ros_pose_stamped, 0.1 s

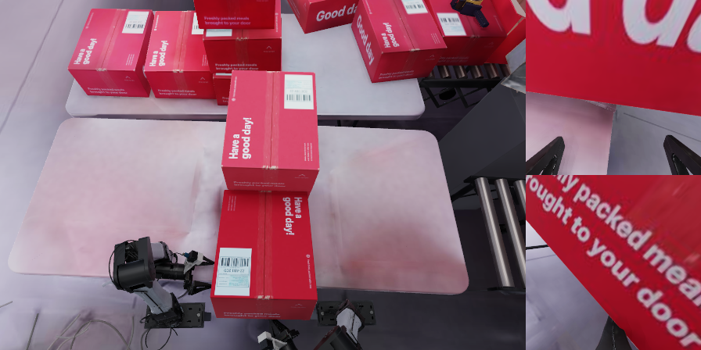R -11 -35 99, 87 45 -19, 48 -72 51, 0. L 137 184 57, -5 -96 -27, -91 -6 40, 94. Camera -17 0 1248, 42 -1 -91, -1 -100 1
right_pose: {position: {x: -0.0110, y: -0.0351, z: 0.0992}, orientation: {x: 0.674, y: 0.374, z: 0.637, w: 0.022}}
right_gripper: {position: 0.0000}
left_pose: {position: {x: 0.1365, y: 0.1840, z: 0.0574}, orientation: {x: 0.659, y: -0.448, z: 0.312, w: 0.518}}
left_gripper: {position: 0.0939}

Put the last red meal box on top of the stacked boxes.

right_pose: {position: {x: -0.0108, y: -0.0248, z: 0.1403}, orientation: {x: 0.627, y: 0.396, z: 0.670, w: 0.017}}
left_pose: {position: {x: 0.1366, y: 0.1840, z: 0.0575}, orientation: {x: 0.659, y: -0.449, z: 0.312, w: 0.517}}
left_gripper: {position: 0.0946}
